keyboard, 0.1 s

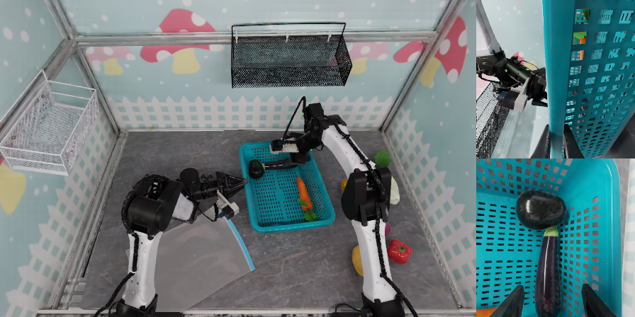R 163 791 645, -53 82 19, -16 -32 94, 59. L 16 785 526, 97 0 23, 0 100 -1, 12. Camera 887, 0 78 63, 100 0 0

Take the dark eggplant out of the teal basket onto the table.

R> a1 f5 w3 x2 L> x10
